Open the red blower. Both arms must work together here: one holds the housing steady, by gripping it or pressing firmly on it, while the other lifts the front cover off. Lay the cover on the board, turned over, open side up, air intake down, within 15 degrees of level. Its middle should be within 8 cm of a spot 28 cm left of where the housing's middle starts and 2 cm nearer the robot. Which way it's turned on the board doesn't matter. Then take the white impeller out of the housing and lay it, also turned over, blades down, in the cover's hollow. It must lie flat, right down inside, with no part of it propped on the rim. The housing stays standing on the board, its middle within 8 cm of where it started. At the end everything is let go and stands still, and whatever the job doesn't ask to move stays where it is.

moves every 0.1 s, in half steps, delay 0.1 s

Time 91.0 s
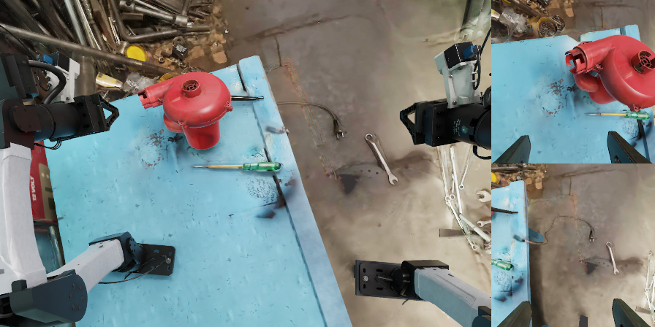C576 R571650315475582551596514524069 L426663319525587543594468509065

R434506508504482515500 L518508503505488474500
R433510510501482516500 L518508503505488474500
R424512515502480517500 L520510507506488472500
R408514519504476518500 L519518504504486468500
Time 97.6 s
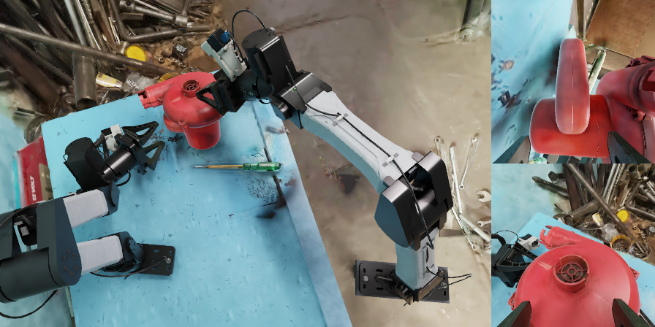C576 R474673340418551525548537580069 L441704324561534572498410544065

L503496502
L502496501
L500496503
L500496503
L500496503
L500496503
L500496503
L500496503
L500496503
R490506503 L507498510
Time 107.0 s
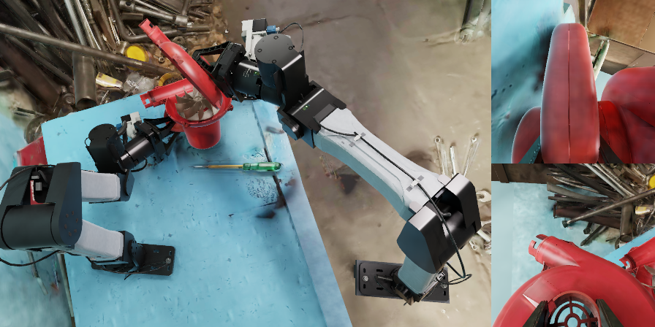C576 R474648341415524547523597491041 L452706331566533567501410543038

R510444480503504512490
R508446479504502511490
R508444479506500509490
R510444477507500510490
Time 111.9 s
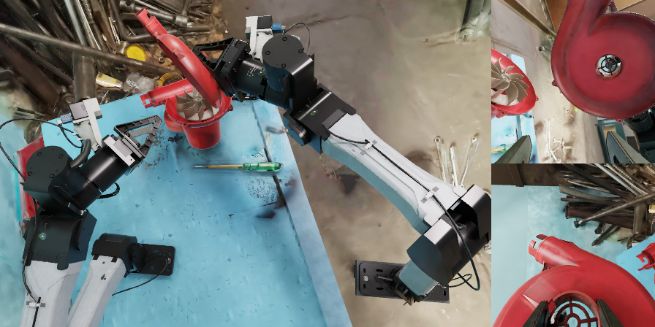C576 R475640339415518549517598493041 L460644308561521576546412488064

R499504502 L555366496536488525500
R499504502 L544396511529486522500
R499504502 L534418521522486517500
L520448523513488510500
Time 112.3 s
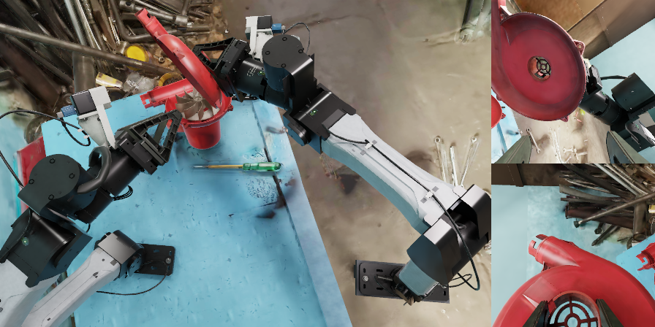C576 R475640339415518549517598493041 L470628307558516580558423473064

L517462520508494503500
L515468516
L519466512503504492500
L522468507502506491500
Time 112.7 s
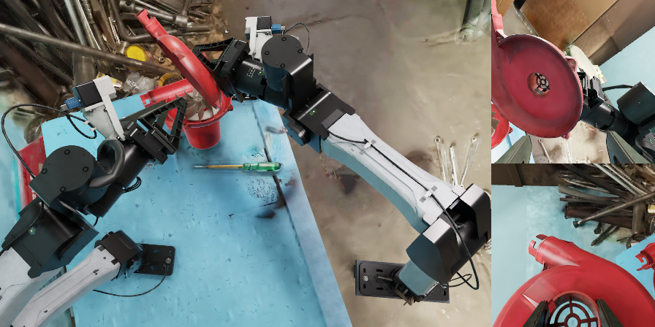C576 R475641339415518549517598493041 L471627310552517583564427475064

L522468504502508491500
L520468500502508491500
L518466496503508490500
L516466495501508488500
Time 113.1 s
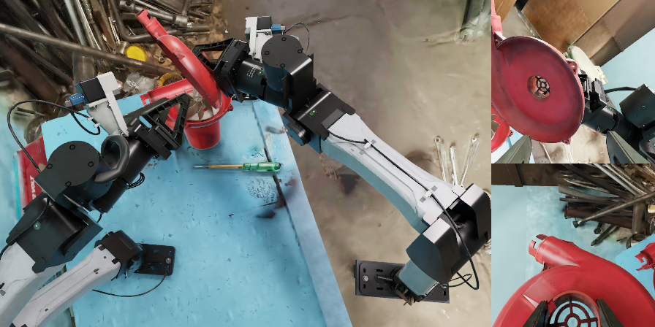C576 R475641339415519549517598493041 L471627311552517584564428475064

L518468496501508488500
L519468494500510490500
L519468494500510490500
L519470494500510490500
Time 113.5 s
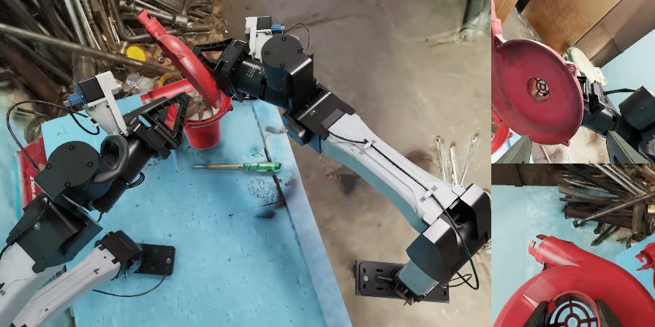C576 R475641339415519549517598493041 L471627312551516584564427475064

L518472493500510490500
L518472493500510490500
L519472494500510490500
L519472494500510490500
L518472493500510490500
L518472493500510490500
L519472494500510490500
L519472494500510490500
L519472494500510490500
L518472493500510490500
L525478504501510488480
L529486512502508484480
L534498521500510487490
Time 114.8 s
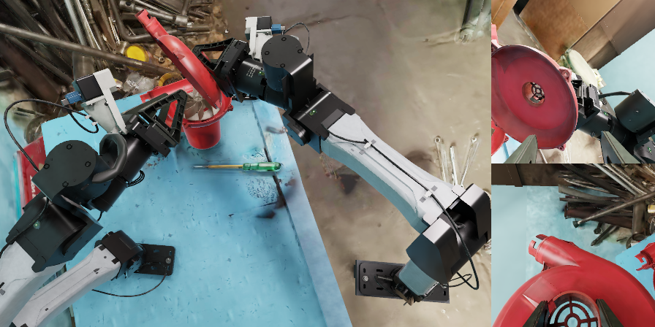C576 R475641339415519549517598493041 L472623313552511585561426472045

L535516526494510491500
L536530525490510493500
L532532524489508494500
L528526519491508496500
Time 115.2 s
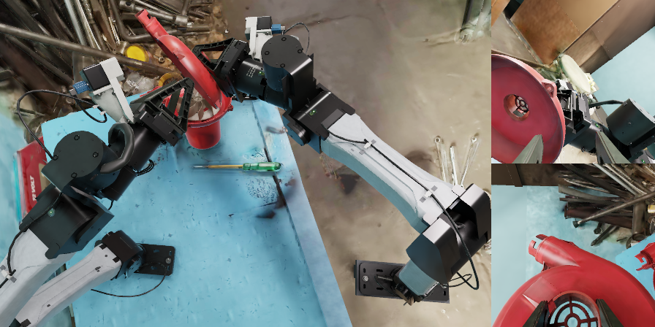C576 R475641339415519549517598493041 L476623317553508584559425470045

L525520516491508496500
L520518513491508496500
L520516513492508494500
L520510513494508495500
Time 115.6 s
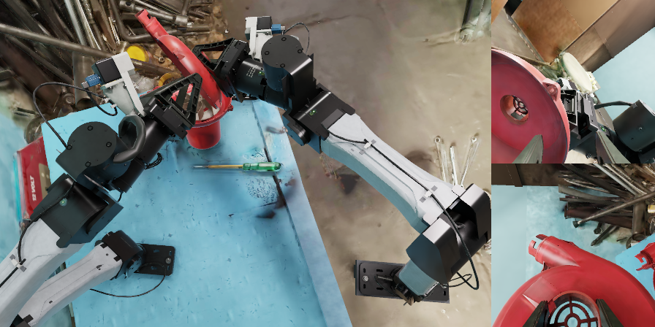C576 R475641339415519549517598493041 L478625320553510584560425471045

L519512512494508495500
L515508506495508494500
L514504505495508494500
L515508504494508495500
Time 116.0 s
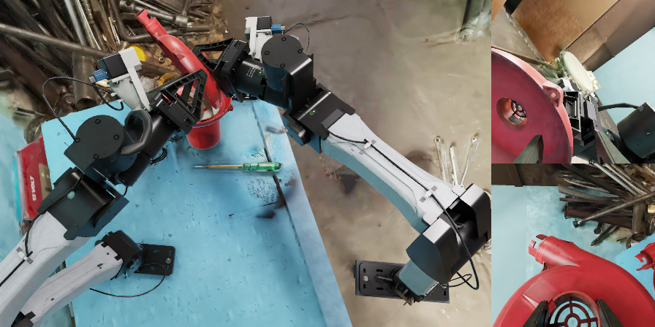C576 R475641339415519549517598493041 L479626321553510584560425471045

L513508502494506495500
L512506501494506495500
L512504501495506494500
L512504501495506494500
L512504501495506494500
L512506501494506495500
L512506501494506495500
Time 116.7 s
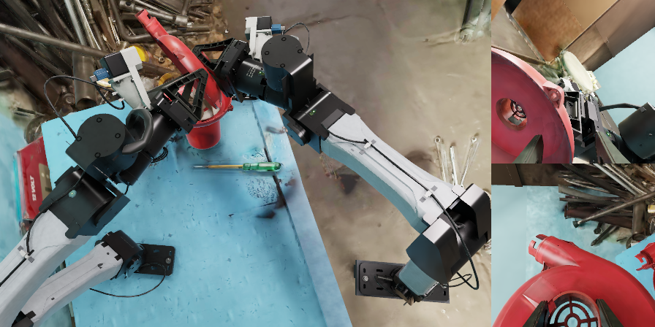C576 R475641339415519549517598493041 L480627322554511584559425472045

L511504498494506495500
L510502497496506495500
L508500499496506495500
L508502499495506496500
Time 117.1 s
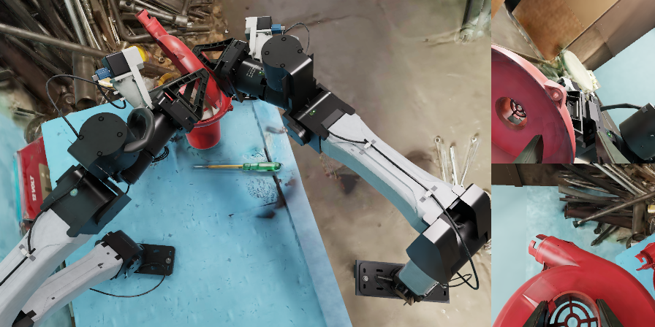C576 R475641339415519549517598493041 L480627322554511584559424472045

L507502498495506496500
L507500498497506498500
L507500498497506498500
L507500498497506498500
L507502498497506498500
L506500499497504498500
L506502499497504498500
L506500499497504498500
L506500499497504498500
L506500499497504498500
L506500499497504498500
L506502499497504498500
L506500499498504496460
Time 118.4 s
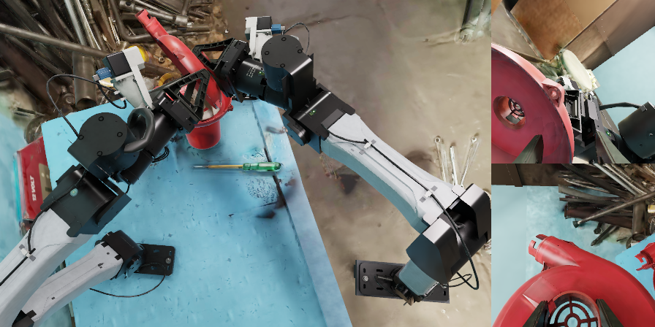C576 R475641339415519549517598493041 L480627322555511583559424472045

L503500500498504496460
L503500500497502498480
L503500500498502496495
hold
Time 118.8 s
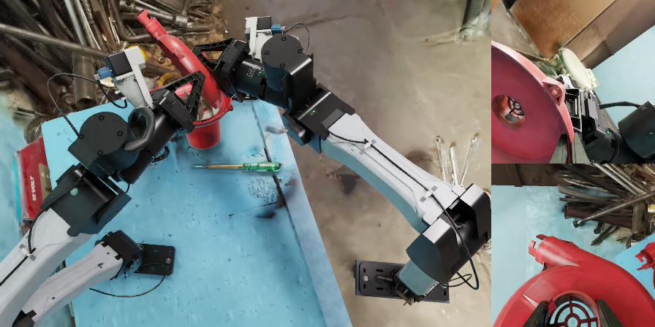C576 R475641339415519549517598492041 L480627322555512583558424472005

hold
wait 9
R501500498501500498516 L500500497
R502500501501500498516 L496500495
R511498508501500498514 L478506486498504506496
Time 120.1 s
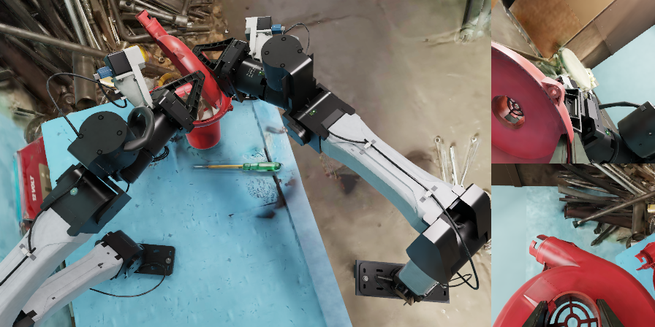C576 R475641339415518549517598493055 L481627321557512582555421473005

R521498516 L456514479501506518496
R524500518 L438518479506512532496
R529496522 L436524482508518543496
R524498518 L446524485509526552496
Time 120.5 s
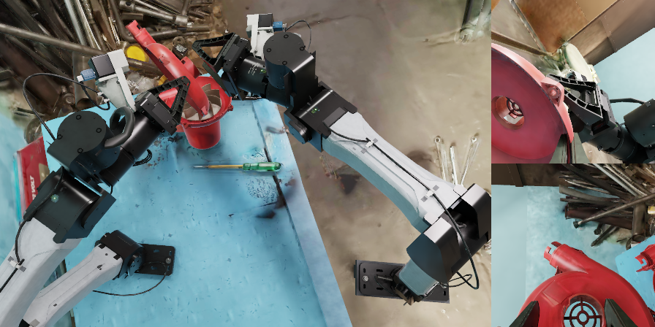C576 R477640341415518549517598494055 L470632320556521580561424478005

R517504510 L455512484514534555496
R512506504 L459486482520540553496
R510508503 L459476484525544554496
R512512504501496496500 L461482486526546555496
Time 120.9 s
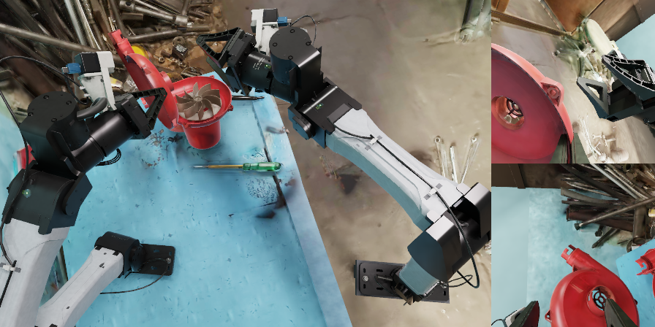C576 R478639341415518549517598494055 L459639320557541571573436477005

R513518502503494492500 L461484488528546556496
R516528502508490486500 L460486490528548556496
R517538500512486481500 L456486492530548557496
R516548499514482478500 L454488495531548558496
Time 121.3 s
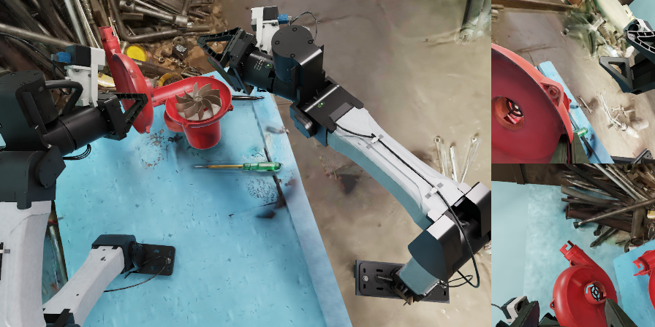C576 R479640341414519547521598500055 L450643319558555559580450468005

R515554496516480475500 L451490498531548558496
R515562496518478473500 L449492502530548560496
R515568496519476472500 L446494502529548562496
R514570498517476470500 L443502502527548560496
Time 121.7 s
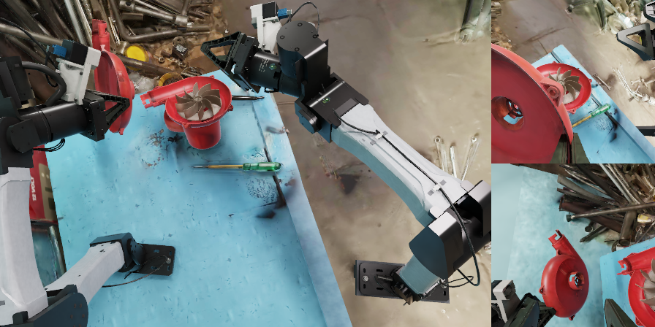C576 R480644341412523541531594513055 L442646318555567550582467453005

R514570498517476470500 L438510503525546564496
R512562497520476473500 L436528502522544564496
R514548498522478477500 L434542501519544562496
R513532500518482483500 L450534497516536549496
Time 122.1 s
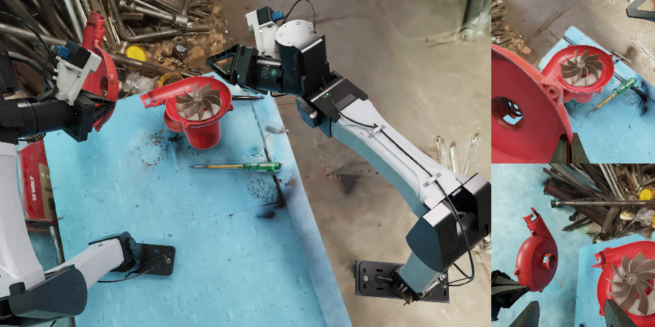C576 R482653339412533533542587526055 L432650319545576546579489439005

R512530501516484485500 L453548492508534546496
R512534501515484484500 L454564488505532544496
R512536501512484484500 L451572488502530544496
R513538502512484484500 L447574488502532544496
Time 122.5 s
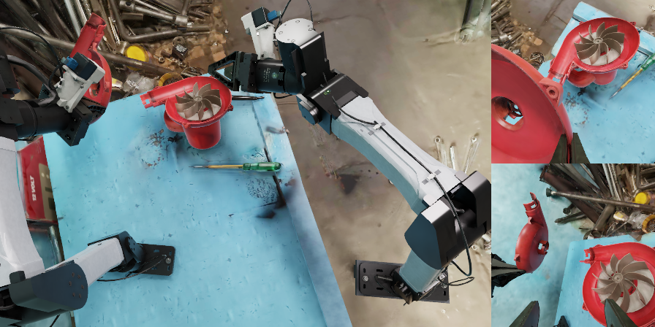C576 R482656339412537529546581537055 L426659319536583543573503432005

R513540502513484482500 L447574488501532546496
R510538503512486484500 L450570487500532543496
R508538503513484482500 L448572486499532544496
R508540503513484482500 L445572486499532544496
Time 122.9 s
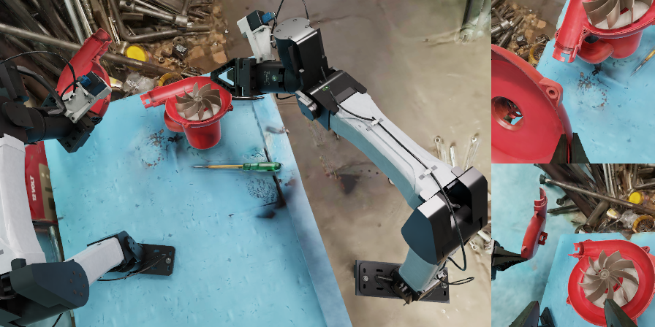C576 R483660338413543526550574546055 L418670319526588540565515425005

R506538505514484485500 L449570484498532543496
R506540505514484485500 L448570483496532542496
R505544506512484484500 L448572483496532545496
R504544505512486484500 L449568482496530542496
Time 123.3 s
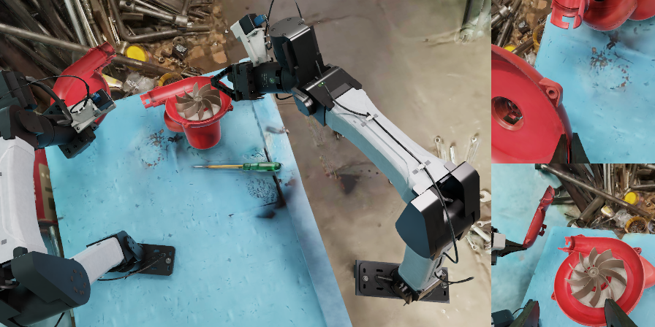C576 R483664339415548523552565556055 L410682319514591539555526420005

R504544505512486484500 L454572481493530540496
R502544504513486482500 L455574484492528537496
R501542506513486482500 L460574483491526536496
R501544506513486482500 L467582480490522527496
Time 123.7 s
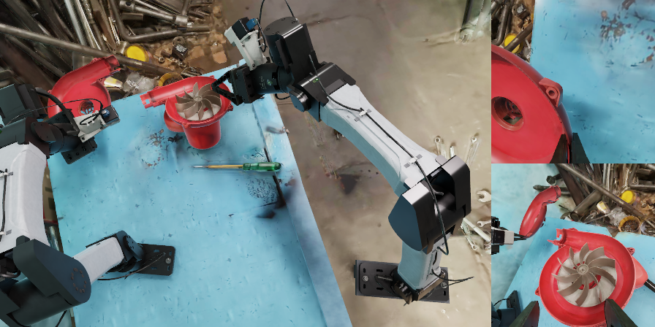C576 R482669339417553520552557564055 L404694319503592538544533416005

R502546507513488482500 L477582480490520523496
R501544506512488484500 L484576481490518517496
R502538504508492486500 L490556480489516514496
R500536503507492488500 L492546484492514511496
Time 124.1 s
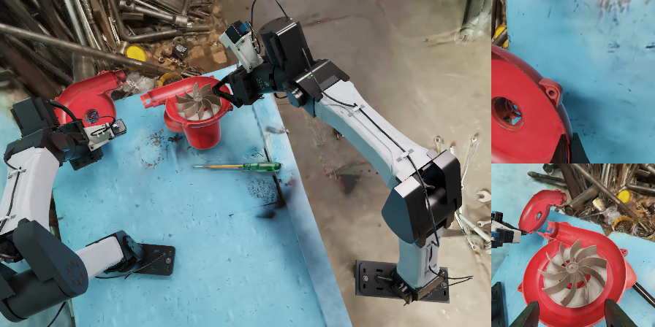C576 R482673340420557519551548571055 L402706318499593537539534414005

R500534500505494486500 L494538488494512511496
R498532499504494488500 L495538486493512510496
R498532496503494490500 L496532485493512510496
R498530496502496491500 L497528488494512508496
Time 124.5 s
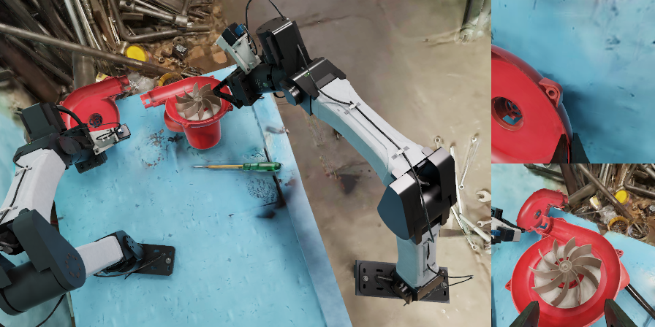C576 R482675341421559519550543575055 L402711318498593537538535414005

R501528496499498492500 L497520488494512508496
R501530496500498490500 L497520488494512508496
R498532496500496490500 L496520489494512508496
R498532496500494490500 L496522489494512508496
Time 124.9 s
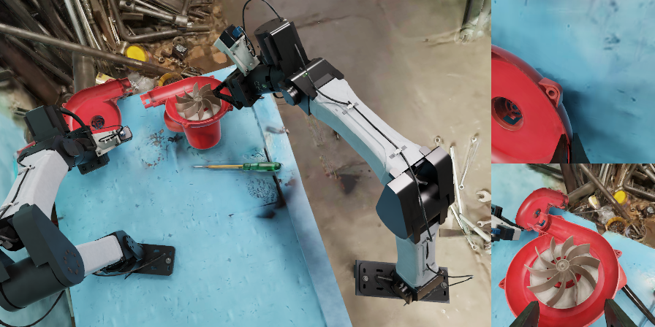C576 R482676341423560519550539578055 L401713318498593537538535414005

R498532496498496489500 L497520488494512508496
R501528496499498492500 L498516486494512508496
R499524494498498493500 L497512488494512508496
R501522496496500495500 L498512486492512507496
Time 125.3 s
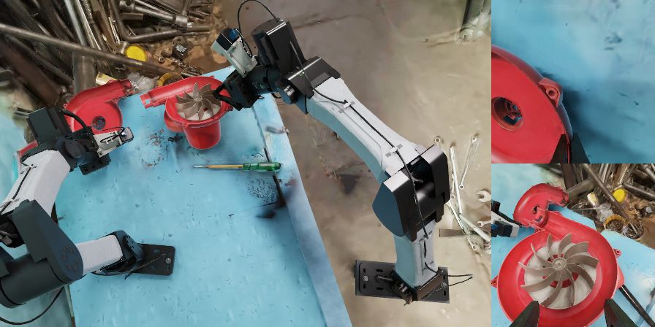C576 R481678341424562518549536579055 L401715318498593537538535414005

R501522496495500496500 L498510486492512507496
R499522494494500495500 L498510486492512507496
R501522496494500495500 L497510488492512507496
R501522496494500495500 L498510486492512507496
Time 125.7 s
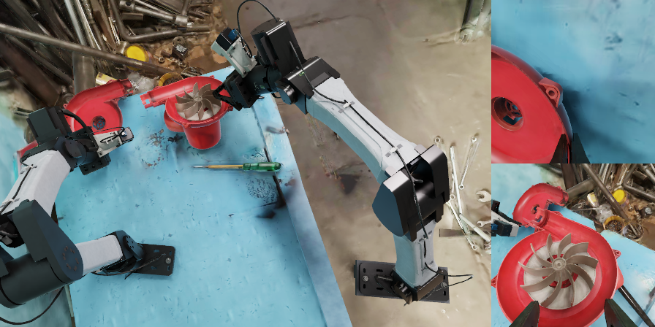C576 R481678341424562518549536580055 L401715318498593537538535414005

R502522494494500495500 L498510486492512507496
R502522494494500495500 L497510488492512507496
R502522494494502495500 L498510486492512507496
R502522494492502497500 L498510486492512507496
R500522493492502497500 L497510488492512507496
R500522493492502497500 L498510486492512507496
R500522493492502497500 L498510486492512507496
R498528493492502497500 L498510486492510507496
R495532494492502497500 L498510486492510507496
R493536492492502497500 L498510486492510507496
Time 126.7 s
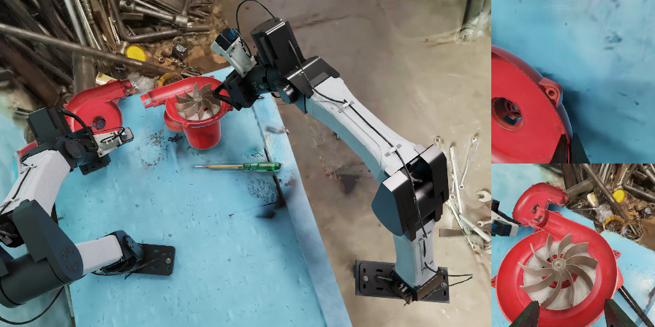C576 R481678341424562519548535580056 L401715318498593537537535414005

R496540492491502496500 L498510486492512507496
R499540492491502496500 L498510486492512507496
R500538493491502496500 L497510488492510507496
R503538492491502496500 L498510489494508505496
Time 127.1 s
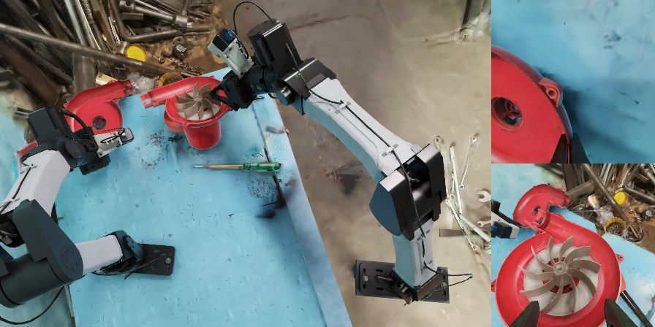C576 R480678342423561519548535581056 L401715318498593537536535414005

R504538491489502494500 L500510487494508505496
R504538491489502494500 L500510487494508505496
R504540491489502494500 L500510487494508505496
R504538491489502494500 L500510487494508505496
R504538491489502494500 L500510487494508505496
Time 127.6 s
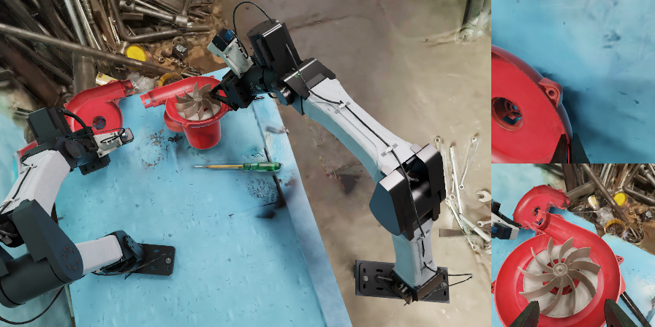C576 R479678342423561519548535581056 L401715318497593537535535413005

R504538491489502494500 L498510489495506504496
R504536491489502494500 L498508489495504504496
R506536489489502494500 L500508490
R504532491491502496500 L500508490
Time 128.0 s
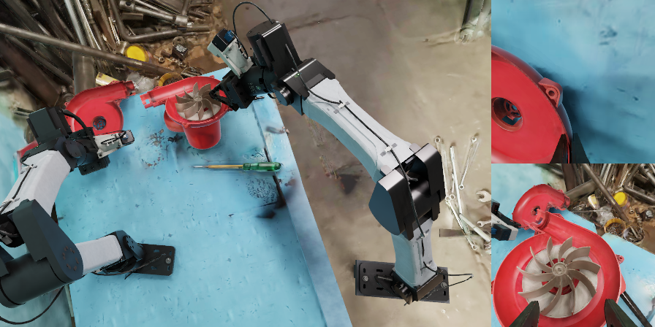C576 R479679342424562519548535580056 L401715317497593537532536412005

R506530492492502494500 L500508490
R506526492494502495500 L502508491
R505526494494502495500 L500508490
R504526491492502497500 L500506493
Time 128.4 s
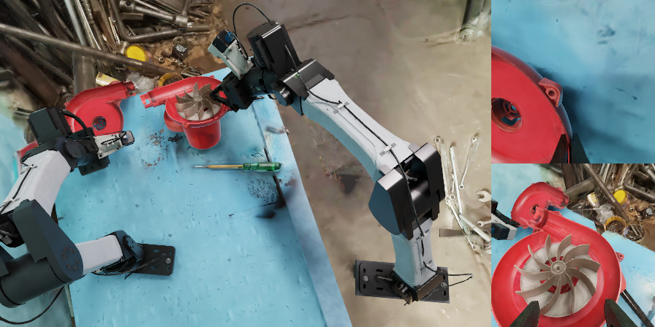C576 R480680341424562518548535580056 L401715317497593536532535412005

R503522492492502497500 L500506493
R503522492492502497500 L500504493
R503520492492502497500 L500506493
R503520492494500495500 L500504493
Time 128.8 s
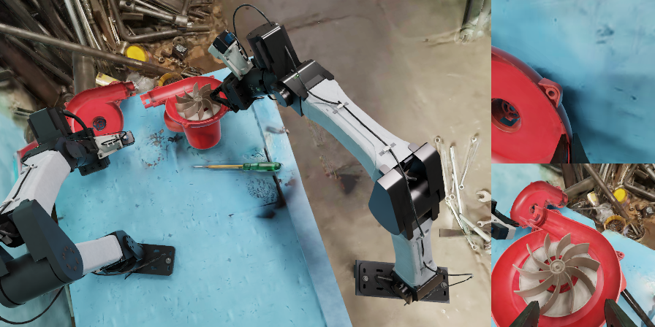C576 R480681341424562518549536580056 L401715317497593536532535412005

R503520492495500496500 L500504493
R503518492495500496500 L501504496
R504518495495500496500 L499504494
R504518495494502498500 L499504494
R504518495494500498500 L499504494
R502518494495500496500 L499504494
R502518494495500496500 L499504494
R504518495494502498500 L501504496
R504516495495500496500 L501504496
R504518495495502496500 L501504496
R504516495494500498500 L501504496
R504516495494502495461 L501504496498500499532
R502516494495502494461 L501504496498500499532
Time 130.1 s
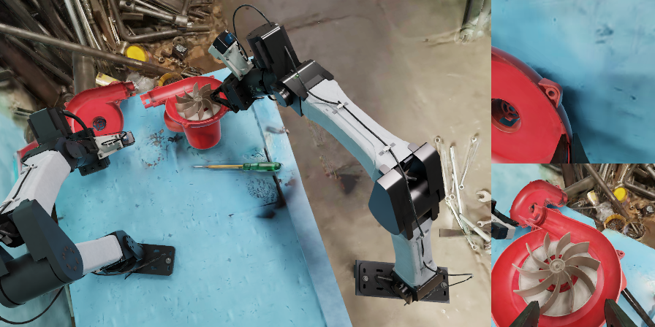C576 R480681341424563518549536579035 L401716316497594535532534412016

R501514496496502492483 L500484500498500499520
R498508499496502492500 L500462507
R496504502499502494500 L495430516506496499500
R495500504 L487396538516492502500
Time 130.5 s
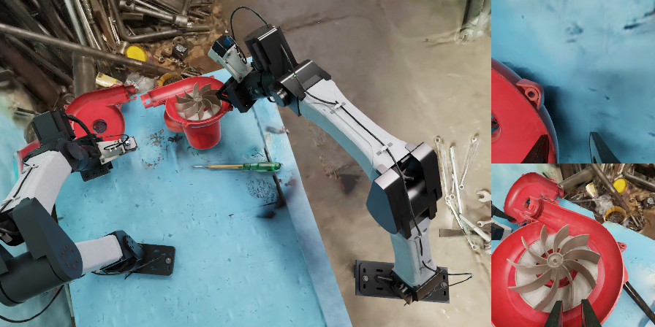C576 R480683340427566517551536578017 L403717311500597526533524409035

R495504504 L486386549524480498500
R495504504 L488394549523470492500
R495506504500500497500 L493408542521460486500
R493504502 L494416541522452481500
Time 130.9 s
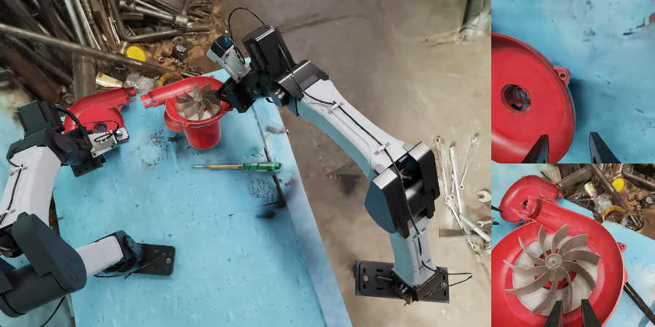C576 R479684341428567517551535578017 L402705313499596527546525415035

R493504502 L497416540523448480500
R494504501 L498416539524446478500
R494506501500500497500 L500414540525446476500
R494506501 L500414540525446476500
